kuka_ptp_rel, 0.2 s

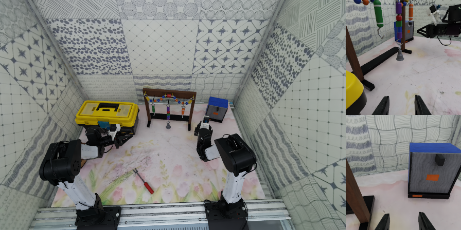R joints 15 109 36 64 30 4, 457 -261 121, 96 -25 -16, -25 -97 1, 34. L joints 8 105 39 46 74 20, 378 193 140, 39 -92 -9, -92 -39 1, 31. Camera -97 -28 876, 64 -4 -77, -4 -100 2

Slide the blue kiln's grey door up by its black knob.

R: PTP_REL {A1 -4.07, A2 -0.56, A3 3.15, A4 -4.79, A5 -2.78, A6 0.04}
R: GRIP(34.1)
L: GRIP(31.5)
